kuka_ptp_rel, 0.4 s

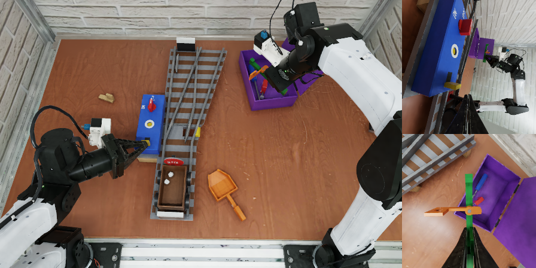R joints 13 110 98 -54 -4 -27, 445 -191 142, 37 15 -92, 62 -77 12, 9. L joints -6 57 15 16 48 -69, 250 153 128, 52 -80 -30, 18 -25 95, 0. Camera -6 6 716, 44 0 -90, 1 -100 0

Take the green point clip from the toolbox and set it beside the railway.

R: PTP_REL {A1 3.09, A2 -3.97, A3 -3.85, A4 -4.58, A5 -4.59, A6 -12.99}
R: GRIP(0.0)
